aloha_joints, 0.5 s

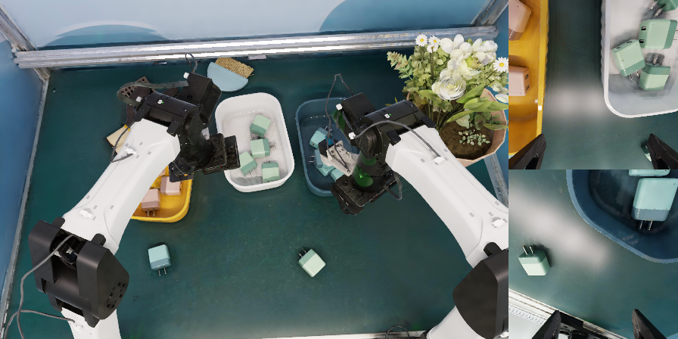R joints 21 107 92 -83 -3 -14, 288 -182 137, -15 0 -99, 56 -83 -8, 63. L joints -25 120 108 -73 7 -31, 373 107 133, 5 -16 -99, 10 -98 16, 92. Camera 73 20 847, 38 0 -92, -5 -100 -2
[-0.429, 2.087, 1.888, -1.273, 0.117, -0.547, 0.99, 0.374, 1.861, 1.600, -1.453, -0.051, -0.242, 0.68]

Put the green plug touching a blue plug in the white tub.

[-0.257, 1.904, 1.651, -1.218, 0.082, -0.348, 1.00, 0.553, 1.719, 1.427, -1.339, -0.041, -0.096, 0.68]
